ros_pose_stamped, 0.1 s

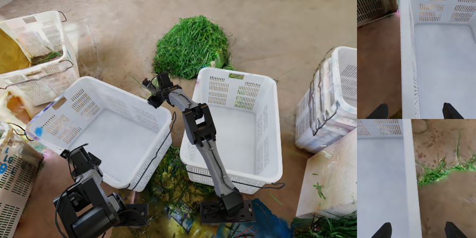R 574 107 396, 43 55 -71, 82 -57 5, 62. L 208 396 392, 46 52 -72, 82 -55 12, 62. Camera -112 -24 1230, 55 -1 -84, -3 -100 -1
right_pose: {position: {x: 0.5740, y: 0.1072, z: 0.3955}, orientation: {x: -0.816, y: -0.436, z: -0.346, w: 0.154}}
right_gripper: {position: 0.0621}
left_pose: {position: {x: 0.2082, y: 0.3965, z: 0.3921}, orientation: {x: -0.808, y: -0.456, z: -0.352, w: 0.123}}
left_gripper: {position: 0.0624}

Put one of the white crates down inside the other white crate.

right_pose: {position: {x: 0.5768, y: 0.1246, z: 0.3821}, orientation: {x: -0.800, y: -0.460, z: -0.347, w: 0.167}}
right_gripper: {position: 0.0625}
left_pose: {position: {x: 0.2112, y: 0.4101, z: 0.3934}, orientation: {x: -0.779, y: -0.475, z: -0.386, w: 0.138}}
left_gripper: {position: 0.0617}
